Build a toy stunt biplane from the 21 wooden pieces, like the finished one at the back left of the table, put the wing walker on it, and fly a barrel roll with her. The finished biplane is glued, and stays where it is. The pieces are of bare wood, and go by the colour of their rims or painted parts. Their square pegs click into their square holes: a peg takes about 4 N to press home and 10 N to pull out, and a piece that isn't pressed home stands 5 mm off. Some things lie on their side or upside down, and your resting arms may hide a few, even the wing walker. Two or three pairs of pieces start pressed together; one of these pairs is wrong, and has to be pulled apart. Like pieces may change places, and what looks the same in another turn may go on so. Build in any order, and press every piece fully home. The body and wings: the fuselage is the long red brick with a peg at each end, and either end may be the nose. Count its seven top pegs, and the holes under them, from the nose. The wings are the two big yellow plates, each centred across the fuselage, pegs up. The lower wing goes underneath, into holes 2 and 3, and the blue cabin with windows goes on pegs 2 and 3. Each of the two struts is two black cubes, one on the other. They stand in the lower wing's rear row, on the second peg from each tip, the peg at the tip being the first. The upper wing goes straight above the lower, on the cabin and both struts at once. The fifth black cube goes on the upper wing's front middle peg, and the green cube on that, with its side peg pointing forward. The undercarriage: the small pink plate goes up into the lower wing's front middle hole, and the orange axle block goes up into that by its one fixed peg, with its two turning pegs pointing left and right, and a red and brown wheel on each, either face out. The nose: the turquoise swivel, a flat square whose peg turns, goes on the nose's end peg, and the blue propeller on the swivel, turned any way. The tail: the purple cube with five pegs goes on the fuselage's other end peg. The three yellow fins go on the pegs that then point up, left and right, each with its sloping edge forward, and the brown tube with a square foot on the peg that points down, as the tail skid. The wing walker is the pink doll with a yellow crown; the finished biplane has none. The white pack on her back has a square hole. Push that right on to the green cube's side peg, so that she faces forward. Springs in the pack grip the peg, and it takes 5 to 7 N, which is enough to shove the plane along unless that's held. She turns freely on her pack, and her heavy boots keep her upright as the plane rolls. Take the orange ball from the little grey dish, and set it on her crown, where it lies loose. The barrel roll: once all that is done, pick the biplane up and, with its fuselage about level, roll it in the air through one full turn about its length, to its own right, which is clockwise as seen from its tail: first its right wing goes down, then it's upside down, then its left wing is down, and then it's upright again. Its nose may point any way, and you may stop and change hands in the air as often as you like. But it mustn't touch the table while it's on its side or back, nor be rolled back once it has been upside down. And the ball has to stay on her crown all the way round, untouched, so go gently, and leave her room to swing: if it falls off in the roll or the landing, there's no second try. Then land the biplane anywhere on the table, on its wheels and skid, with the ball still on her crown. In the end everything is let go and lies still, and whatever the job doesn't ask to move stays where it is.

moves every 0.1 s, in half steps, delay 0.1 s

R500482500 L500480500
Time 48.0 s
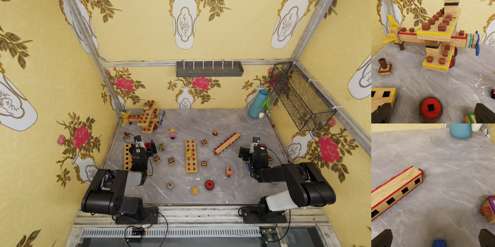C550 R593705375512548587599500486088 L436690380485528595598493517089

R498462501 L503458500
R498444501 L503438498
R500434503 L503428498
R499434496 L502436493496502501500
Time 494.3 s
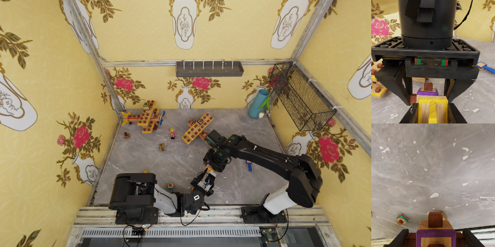C550 R527690340471596506580528447053 L527680330552509585581524447030

R511506489498498494490
R509504493
R508502497
R504502499
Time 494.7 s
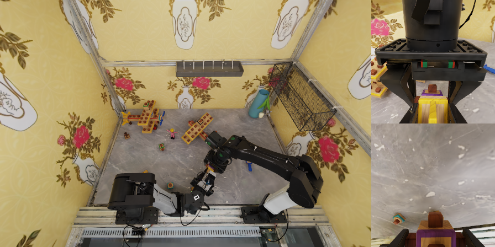C550 R528691338472596504581526448053 L527680330552509585581524447030

hold
hold
hold
hold
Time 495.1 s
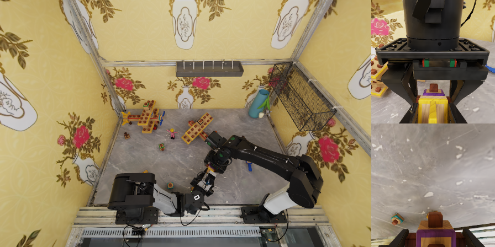C550 R529691338473596504582525448053 L527680330552509585581524447030

L500502500
L500506500501500502490
L501508502
L502508503
L502510503
L502510506
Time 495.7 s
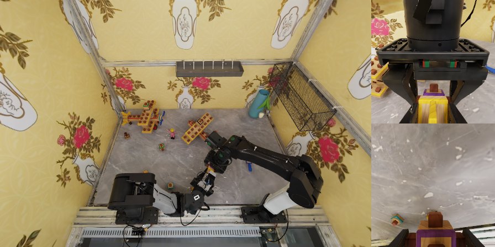C550 R529691338473596504582525448053 L527680330552509585581524447030

L502512506
L501512504
L502512503
L502512503
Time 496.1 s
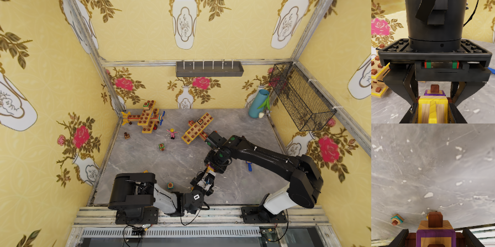C550 R529691338473596504582525448053 L526680330552509585582523447030

L502512503
L502510503
L501504502
hold
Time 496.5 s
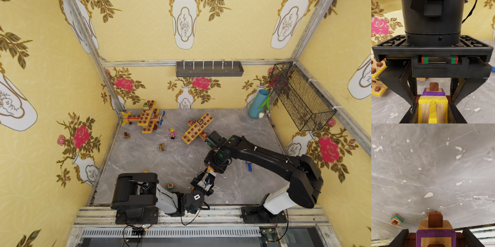C550 R529691338473596504582525448053 L527682330552509585581524447030

L501500502
L501502504
L501504504
L502504503
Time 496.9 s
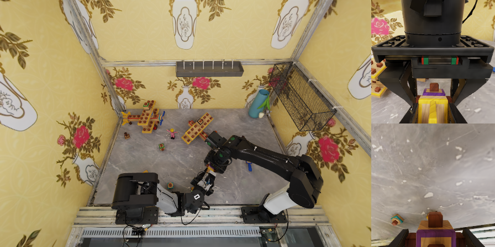C550 R529691338473596504582525448053 L527682331552509585582525448030

L504502502
L502502503
hold
hold
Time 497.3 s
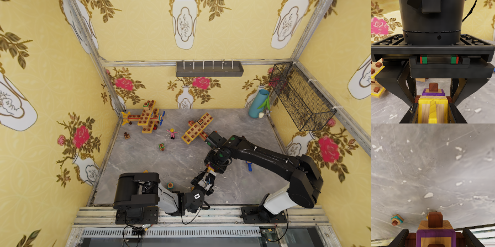C550 R529691338473596504582525448053 L527682331552509585581525447030

hold
hold
R490492485494496505490 L499518511499498508490
R481484469489492511490 L497536525500496516490
R474480457484490515490 L490548526499494521490
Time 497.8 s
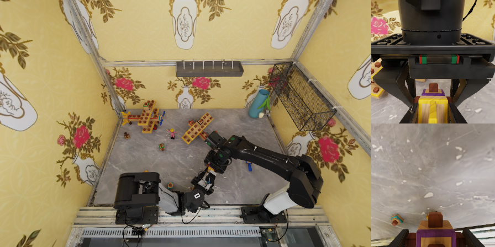C550 R529691338474596505582525448053 L528683332552510585581525447030

R469476445478488520490 L480556523498494527490
R469476445476488519490 L480550516497494525490
R471478444476488519490 L480548516497494525490
R479486463484492512490 L487532510498496517490
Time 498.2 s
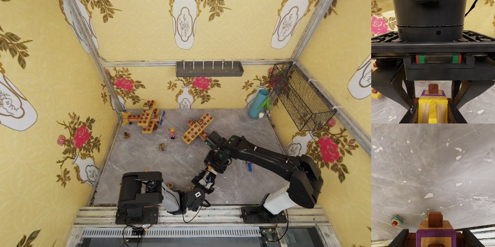C550 R529691338474596505582525448053 L528684333552510585581526447030

R487492477489494509490 L494520505499498511490
R493496488494498505490 L498512501498500507490
R498500494495500504490 L502504499498502504490
R504502499497500500490 L503498498500502500490
R507504505500502497490 L505494496499502498490
R509506508502504496490 L503490495499502496490
R511508511503504495490 L507486492499502493490
R514508517505504493490 L508482491501504492490
R516510520507506492490 L508478491500504490490
R513508520508506494490 L507480492500504490490
R513506520508504494490 L505482493501502492490
R513506520508504494490 L505482493501502492490
R513506520508504494490 L505482493501502492490
R513506520508506494490 L505482493501502492490
R513506520508506494490 L505482493501502492490
R513506520508504494490 L505482493501502492490
R512506519508504494490 L503482495499502493490
R512506519506504495490 L503484495499502493490
R512506519506504495490 L505484496499502493490
R512506519506504495490 L505484496499502493490
R512506519506504495490 L505484496499502493490
R512506519506504495490 L505484496499502493490
R512506519506504495490 L505484496499502493490
R512506519506504495490 L505486496499502493490
R512506519505504493490 L505486496499502493490
R512508519505504493490 L503488498499502493490
R512508519505504493490 L503488498499502493490
R512508519505504493490 L505488496499502493490
R512508519505504493490 L505488496499502493490
R512508519505504493490 L503488498499502493490
R512508519505504493490 L503488498499502493490
R512508519505504493490 L503488498501502494490
R512508519505504493490 L503488498501502494490
R512508519505504493490 L503488498501502494490
R512508519505504493490 L503488498501502494490
R512508519505504493490 L503490498501500494490
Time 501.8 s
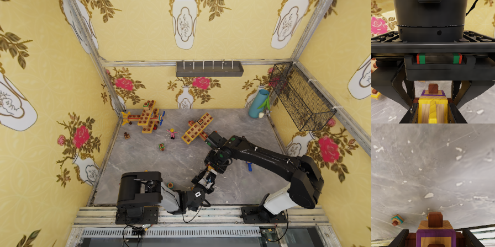C550 R529691338473596505582525448053 L528683333553510584581525447030

R510508520505504493490 L503490498
R510510520505504493490 L503490498
R510510520505504493490 L503490498
R510510520505504493490 L503490498
R510508520505504493490 L503490498
R510510520505504493490 L502492499
R510510520505504493490 L502492499
R510510520505504493490 L502492499
R510510520505504493490 L502492499
R510510520505504493490 L502492499
R510510520505504493490 L502492499
R510510520505504493490 L502492499
R510510520505504493490 L502492499
R509510521505504493490 L500492500
R509510521505504493490 L500494500
R504506512503502498490 L500496500500500497517
R501500502500500500490 L500498500500500500517
L500500500500500500516
R491498489495496504490 L487548513499496524500
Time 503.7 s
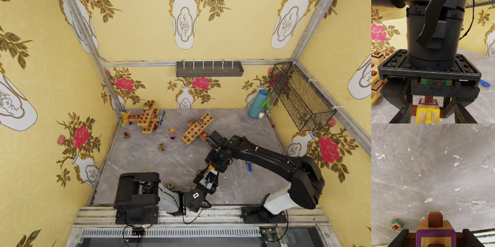C550 R531691341476597510581525447053 L531669329557496582582508443046

R497484492494496505490 L469602509497492548500
R506470501495496507490 L459620497495490558500
R523452510498494504490 L448626492495488565500
R532436515501494504490 L440628502499484572500
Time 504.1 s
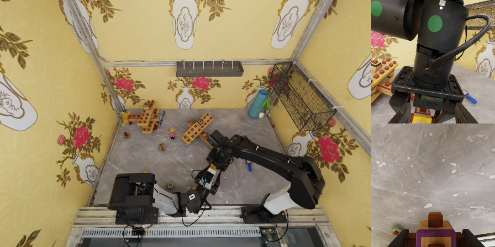C550 R534690344478597511580524445053 L530666325558494581581502441047

R520440502499490506490 L445634518500484574517
R506456488496488508490 L454638526501484573517
R491474476493488508490 L464638529501486573510
R509462485494490505490 L462640555503482584500
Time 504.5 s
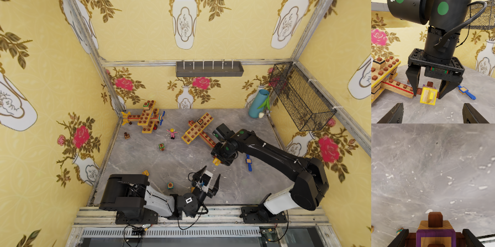C550 R539685347479597515580525446053 L527666324557495582582503443063

R504462486495490507490 L464638554502484583500
R500462487496492508490 L466634547502486580500
R510450490498490507490 L466632560501486586500
R506456488496490508490 L468630553502486583500
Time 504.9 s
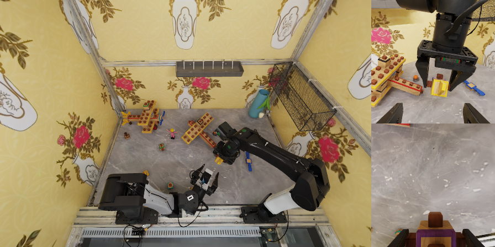C550 R541684348481597515580524446053 L526668327555499584583509445064

R501460489496492508490 L469626548501488578500
R513452487498490507490 L461634557497488587500
R508458484496490508490 L461632551497490584500
R524442491501492507490 L450638572495486593500
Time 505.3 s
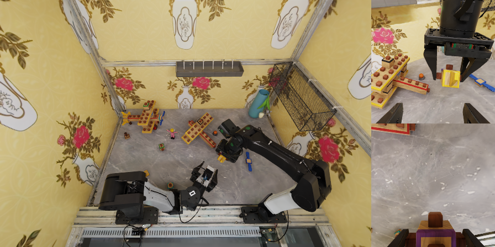C550 R546680350482597517580524446053 L525670334551503586584519449064

R510452487499490508490 L457636555494488586500
R500460484496490508490 L459632542492490580500
R490472480495490509490 L461630525491492573500
R502464480495490507490 L448638547489490583500
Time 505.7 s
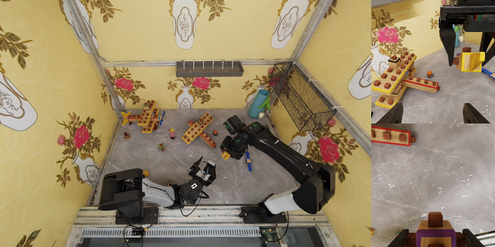C550 R549676351483597519581524446053 L525672338550507587582527450064

R502466483496492508490 L446634545489488580500
R498466484497492510490 L447630542488488576500
R505460483499490508490 L439636548486488582500
R499462483497490510490 L441634544485490578500
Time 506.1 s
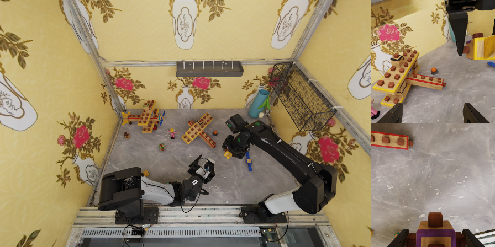C550 R552675351484597519581524446053 L523673342547511587581533452064

R496464482497492510490 L443630537485490575500
R488470481497490510490 L447628524485492571500
R498466481496490508490 L433634541481490579500
R496466482497492510490 L431632542481488576500
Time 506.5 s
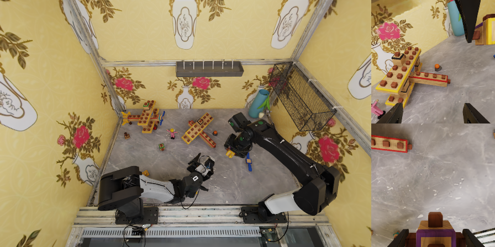C550 R554673352485597519581523447053 L522675345546515588579539452064

R492468483497492510490 L432630536482488570500
R495466481497492510490 L424638540478488579500
R492468481497492510490 L428636534478490576500
R491470482497492510490 L431632529479490573500
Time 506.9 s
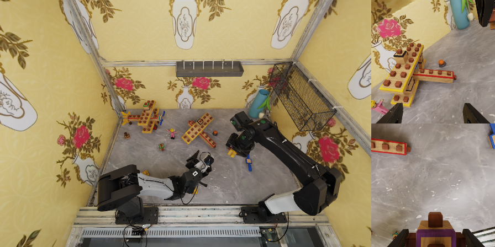C550 R557671352486597520581523446053 L519677351542520589576546454064

R488472481497490510490 L434630519478492569500
R494470482497490510490 L416636533473490575500
R492470483499492511490 L415634534473488572500
R489470483497492512490 L420630525475488568500
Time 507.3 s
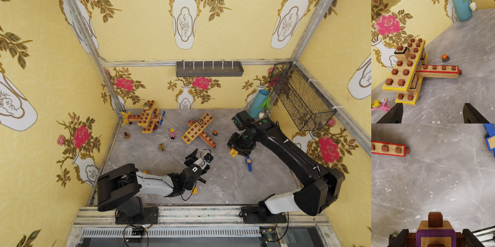C550 R558670352487597520582522446053 L516679355539524589573550454064

R491468482499492511490 L413636525470490575500
R488470481499492511490 L415634521470490572500
R485472481497492512490 L420630518472490568500
R482474481496492511490 L428626503473492562500
